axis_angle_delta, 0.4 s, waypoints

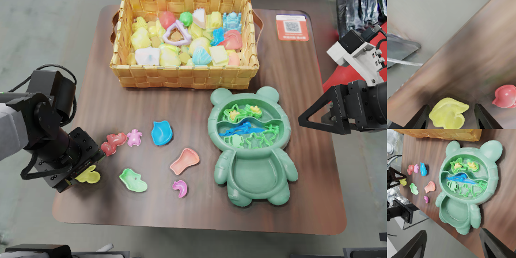R 234 -126 169, 16 59 -79, 25 -80 -55, 69. L 197 309 21, -1 0 -100, 70 -71 -1, 58. Camera 39 81 573, 41 0 -91, -1 -100 0

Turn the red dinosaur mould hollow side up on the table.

right position: 0.0 0.0 0.0; gripper: 7.0
left position: 1.5 -0.9 5.8; rotation: -0.02 -0.01 1.00 17.6; gripper: 6.9
